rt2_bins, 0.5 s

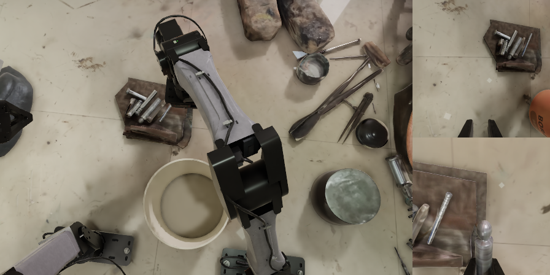R 376 14 80, 2 1 -100, 7 -100 -1, 14. L 240 302 261, 43 -18 -89, 0 -98 20, 16. Camera 111 -59 749, 26 3 -97, 12 -99 0

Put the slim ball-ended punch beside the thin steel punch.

0 128 155 111 128 128 74 233 128 128 128 128 128 128 215
